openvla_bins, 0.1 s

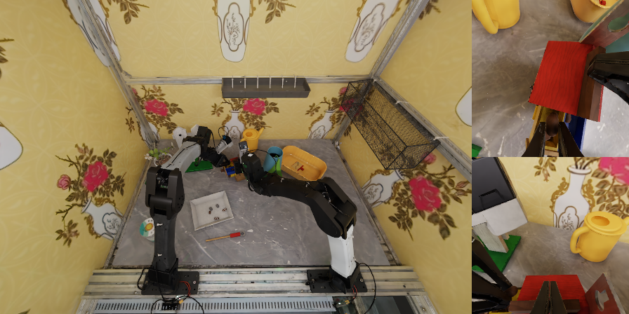R 19 -3 848, -31 -47 82, 94 -26 21, 0. L -45 28 874, 65 34 69, 55 42 -72, 12. Camera 802, -1 -64 -77

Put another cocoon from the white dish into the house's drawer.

128 128 128 128 128 128 0 128 128 128 128 128 128 31
